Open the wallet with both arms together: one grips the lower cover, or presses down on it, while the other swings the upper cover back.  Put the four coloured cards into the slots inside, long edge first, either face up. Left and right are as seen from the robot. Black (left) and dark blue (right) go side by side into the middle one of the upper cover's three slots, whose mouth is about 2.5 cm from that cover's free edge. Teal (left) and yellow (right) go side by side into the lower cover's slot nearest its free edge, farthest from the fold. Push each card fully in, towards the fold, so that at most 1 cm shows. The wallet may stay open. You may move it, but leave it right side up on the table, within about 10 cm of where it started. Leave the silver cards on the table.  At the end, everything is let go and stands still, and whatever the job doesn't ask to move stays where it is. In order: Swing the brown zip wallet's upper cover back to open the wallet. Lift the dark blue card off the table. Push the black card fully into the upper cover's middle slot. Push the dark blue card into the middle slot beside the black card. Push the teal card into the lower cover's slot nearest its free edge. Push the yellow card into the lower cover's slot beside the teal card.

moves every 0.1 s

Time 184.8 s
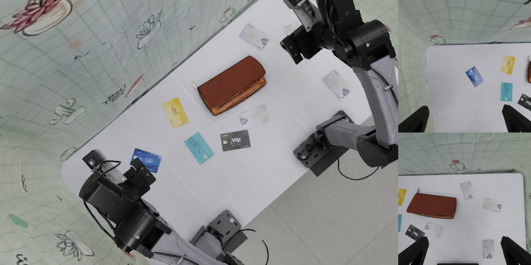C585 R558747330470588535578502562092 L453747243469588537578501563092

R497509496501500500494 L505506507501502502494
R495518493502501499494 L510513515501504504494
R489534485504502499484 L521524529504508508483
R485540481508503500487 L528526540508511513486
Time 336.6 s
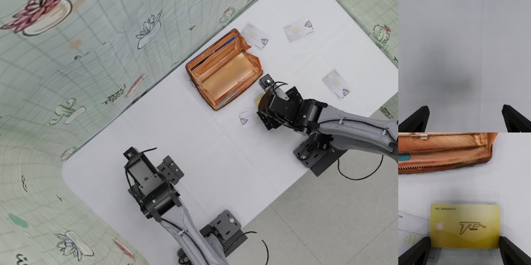C585 R555819297484593534583494555086 L469794242483597519576501565091

R475492509499496507500
R476492510499496506500
R476492510500496506500
R479492508500496506500
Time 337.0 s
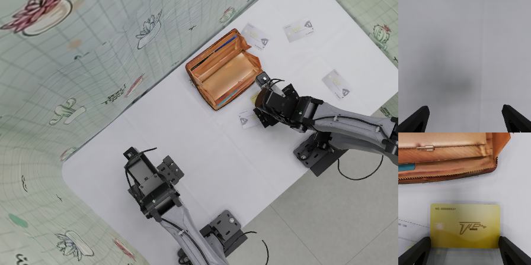C585 R553819299483593534583495556086 L469794242483597519576501565091

R482492506500497506500
R484492505499497505500
R485492504499497505500
R486492504499497505500
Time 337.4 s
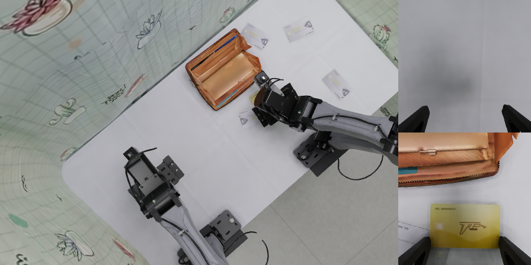C585 R552819300483593533583495556086 L469794242483597519576501565091

R486492504499497505500
R487493503500498504500
R491495502500498503500
R495498500
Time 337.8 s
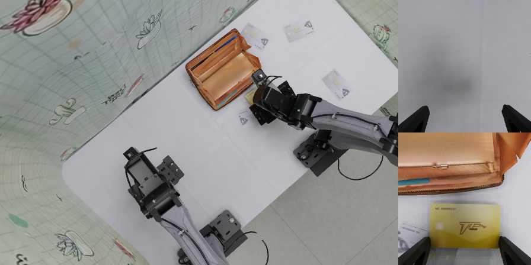C585 R549817301479592533582499558086 L469794242483597519576501565091

hold
hold
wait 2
R499500503
R497500505
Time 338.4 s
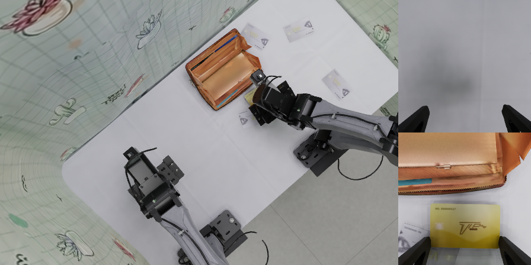C585 R548817301478592532581499558086 L469794242483597519576501565091

R496500507500501500500
R495500508
R495500508
R495500507500501500500
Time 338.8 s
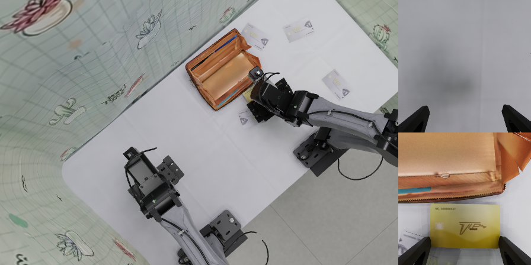C585 R547818303479592532582499557086 L469794242483597519576501565091

R495501507
R495501507
R496502507
R495502506
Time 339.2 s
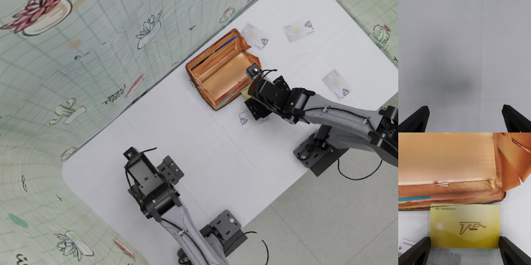C585 R545818305479592532582499557086 L469794242483597519576501565091

R496501504
R498500503
hold
hold
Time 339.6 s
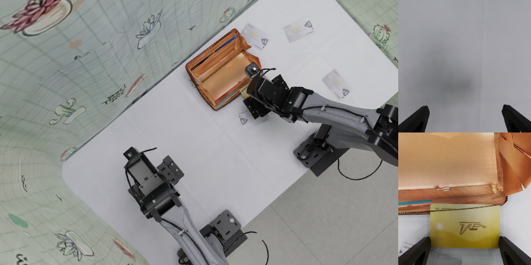C585 R545818306479592532582499557086 L469794242483597519576501565091

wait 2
R499501502
R498501503
R496501504
R495501505
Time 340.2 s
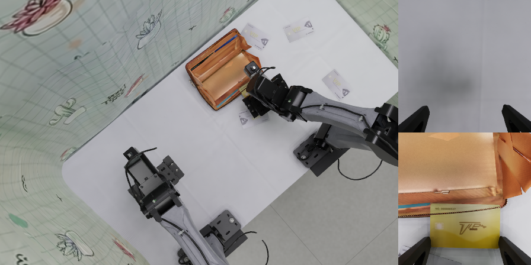C585 R544818306479592532582499557086 L469794242483597519576501565092

R494500506
R494500506
R494500507
R494500507500499500500
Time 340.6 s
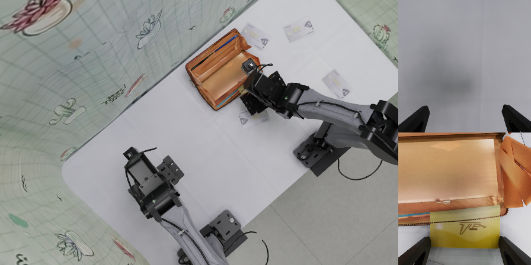C585 R542818309479592532582499557086 L469794242483597519576501565092

R495501508500496501500
R496501508501493501500
R496501509501492501500
R494501509501492501500
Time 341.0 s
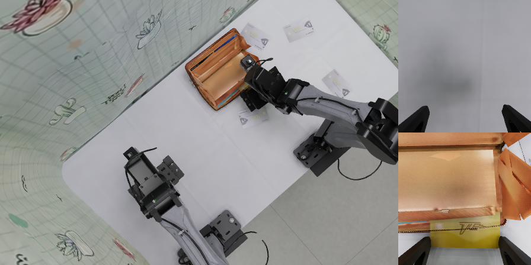C585 R541818311477592532580499560086 L469794242483597519576501565092

R493502509501492501500
R492500510501493501500
R494499507501494501500
R496499504501496501500
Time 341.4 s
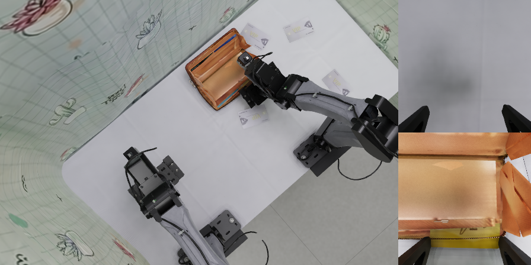C585 R540819314474592531576499565086 L469794242483597519576501565092

R497500501
R498500500
R498500500
hold
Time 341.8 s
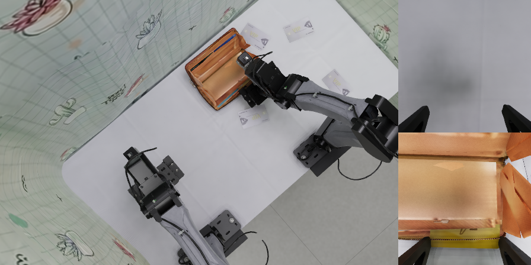C585 R540818314474591531575499566086 L469794242483597519576501565092

hold
hold
hold
hold
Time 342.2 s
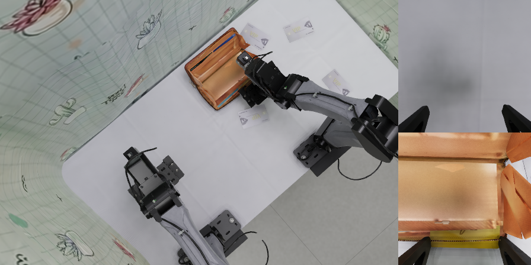C585 R539818315473591531575499566086 L469794242483597519576501565092

hold
hold
R501501499499500499514
R501502499499500499506
R499495501501500501500
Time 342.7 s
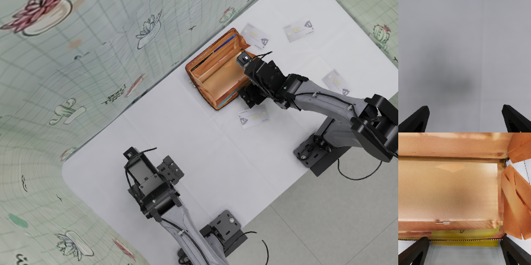C585 R539819314473591531575499566091 L469794242483597519576501565092

R497489502503500504500
R501487499503500504500
R505485494503500504500
R510491490498500499500
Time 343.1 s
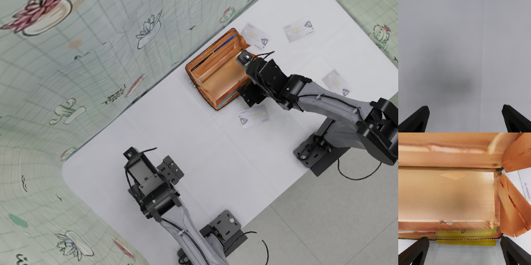C585 R538815315469589534575501566091 L469794242483597519576501565092

R516501485492500492500
R521511481485500485500
R520511481482499482500
R520511481480499480500
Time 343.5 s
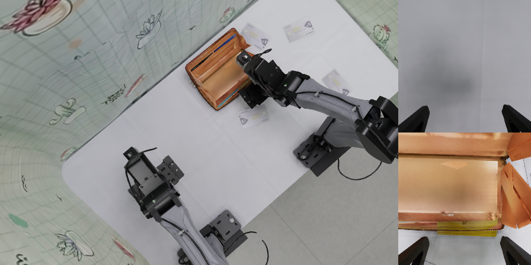C585 R540816313477594525574500567091 L469794242483597519576501565092

R523512479479498479500
R525511479481499480500
R525509478482499482500
R520507483487499486500
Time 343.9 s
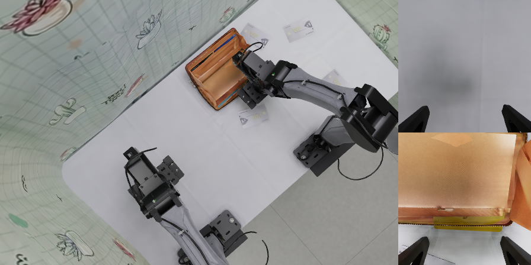C585 R542818310490599511573500568091 L469794242483597519576501565092

R515506489490500490500
R511504493493500493471
R509503496495500494471
R507502497495500494460
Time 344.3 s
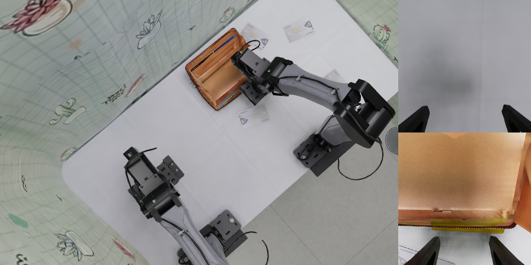C585 R542820310493599508573500568057 L469794242483597519576501565092

R506503498496500495471
R508502496496500495484
R510502494496500495500
R510502494496501495500
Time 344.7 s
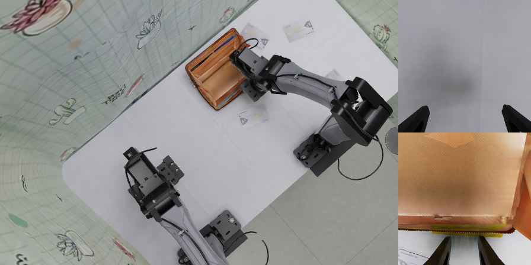C585 R541820311494600507573500568035 L469794242483597519576501565092

R510502494496501495500
R510502494496501495500
R510502493496501495500
R510502494496501495500
R509502494497501496500
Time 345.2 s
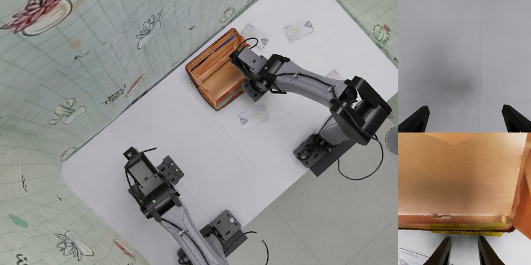C585 R542820311495600506573499568035 L469794242483597519576501565092

R508502494497501497500
R506502495498500498500
R505502496
R502501498
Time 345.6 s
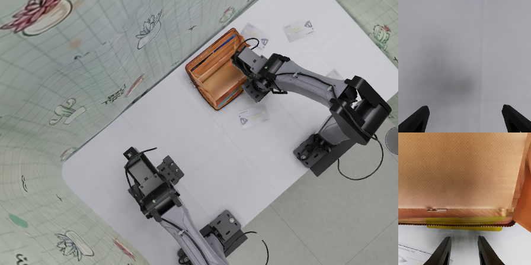C585 R544820309498600504573499568035 L469794242483597519576501565092

hold
R498501501
R497501504
R495501506
R493500508
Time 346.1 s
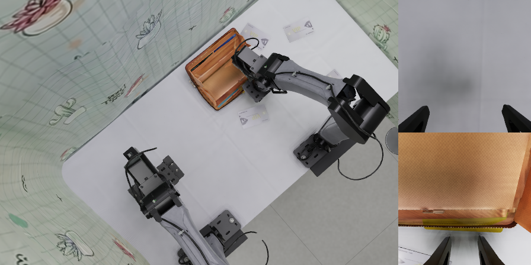C585 R544821309499600502574499568035 L469794242483597519576501565092

R490498510
R488496512502499502500
R487496513502499502500
R487496513502499502500
